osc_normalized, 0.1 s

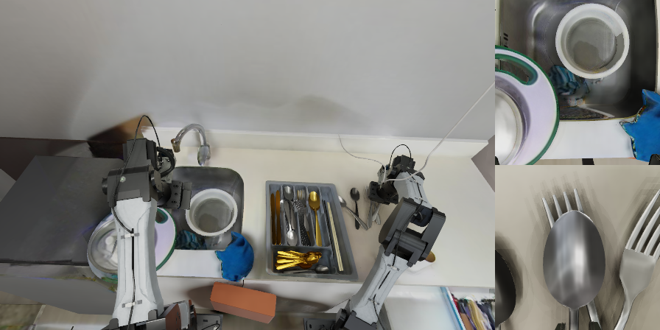R 454 -447 43, 25 -8 -96, -27 -96 1, 16. L 274 277 293, 43 -1 -90, 0 -100 1, 92. Camera -69 72 877, 63 0 -78, 3 -100 3

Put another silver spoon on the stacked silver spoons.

[-0.002, -0.001, -0.005, 0.001, 0.008, -0.002, 0.68, 0.000, 0.000, 0.000, 0.000, 0.000, 0.000, -1.00]
